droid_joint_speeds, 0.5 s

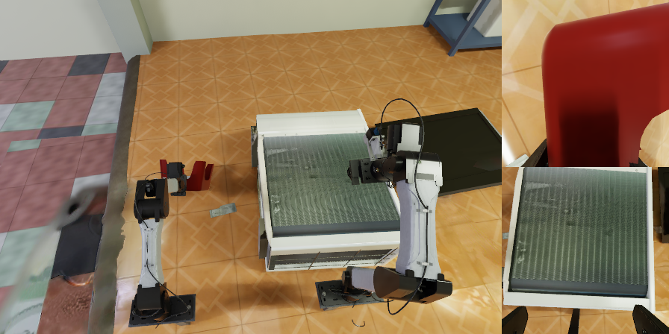R joints -12 76 99 -83 -7 -12, 274 -349 653, 51 1 -86, 2 -100 0, 92. L joints -1 157 100 -2 -8 -83, 572 328 179, 51 14 -85, 86 -13 50, 54. Camera -130 10 1319, 56 -3 -83, -8 -100 -2

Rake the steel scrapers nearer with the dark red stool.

[0.00, 0.00, 0.00, 0.00, 0.00, 0.00, 0.00, 0.01, 0.41, 0.51, 0.21, -0.04, -0.03, 0.84]
